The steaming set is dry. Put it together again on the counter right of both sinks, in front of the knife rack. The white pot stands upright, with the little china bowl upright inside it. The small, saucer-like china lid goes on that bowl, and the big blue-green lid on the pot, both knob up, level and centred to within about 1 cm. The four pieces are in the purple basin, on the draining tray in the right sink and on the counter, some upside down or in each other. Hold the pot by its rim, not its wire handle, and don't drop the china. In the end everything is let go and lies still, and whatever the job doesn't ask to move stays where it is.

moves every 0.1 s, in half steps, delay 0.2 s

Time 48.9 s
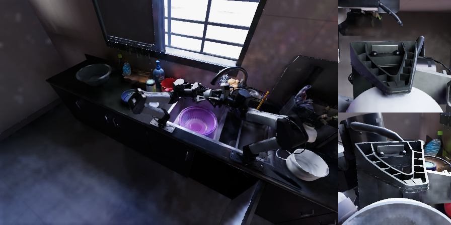C546 R563642425412493547547501588077 L564642428597487478488401507084

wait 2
R518500491 L488500508
R533504481498500501500 L475500513497498499500
R551504472493502499500 L463508516498496501500
R563508464488504499500 L461524520497496508500
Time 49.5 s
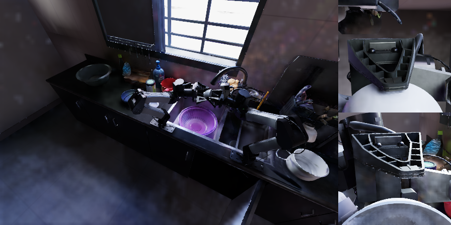C546 R563642425412493547547501588077 L563641428596486478487401506091

R569512463486508498500 L463544525496492515500
R573518463483512497500 L465548529497490517500
R574526465479518497500 L470542533503486519500
R575528467479522497500 L473532536507484519500
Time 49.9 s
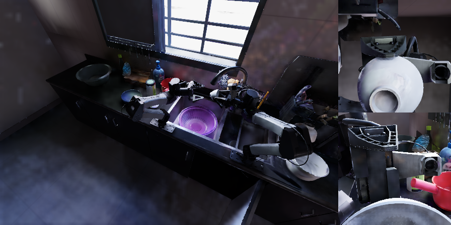C546 R576641421416498554554505584077 L556642433598489484490401505091

R573526468480524496500 L474532538510482520500
R574524470482526496500 L472520538516480519500
R572522470486526494500 L470514538518480518500
R571514471489526492500 L468514538521480519500
